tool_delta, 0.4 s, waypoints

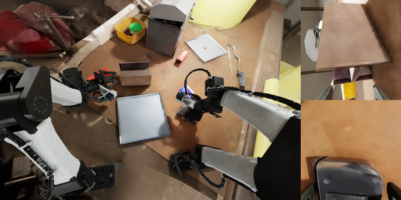R 230 533 197, -22 97 13, 55 2 84, 93. L -157 492 368, 79 17 59, -13 99 -10, 56. Camera 552, 6 90 44, 100 -7 0

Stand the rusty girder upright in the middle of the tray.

R506499478499500500501 L500500500500500500499
